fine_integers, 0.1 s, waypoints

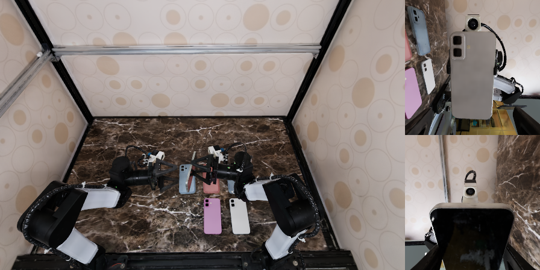R 296 -36 194, 17 99 -2, -2 -2 -100, 71. L 264 39 197, 9 -100 -2, 2 -2 100, 94. Camera -130 -54 900, 64 -2 -77, -1 -100 1
29561,-3622,19444,-15872,1499,-1170,7101,26440,3852,19738,15875,826,525,9431

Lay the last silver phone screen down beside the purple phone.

29566,-3620,19455,-15885,1470,-1246,5215,25877,-121,20025,15849,1483,1275,9460
